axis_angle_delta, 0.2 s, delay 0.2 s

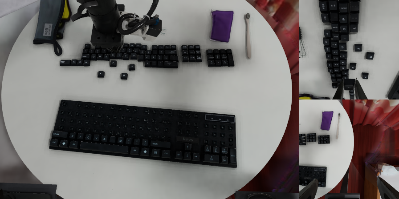R 280 -354 295, 45 2 -89, -1 -100 -3, 92. L 379 91 82, 9 -4 -100, -100 0 -9, 16. Camera 26 -13 535, 42 3 -91, 3 -100 -2

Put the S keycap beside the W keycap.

right position: 0.0 0.0 0.0; rotation: -0.34 -0.72 0.61 0.1
left position: 0.1 4.6 -0.3; rotation: 0.68 0.65 -0.33 1.6; gripper: 1.3
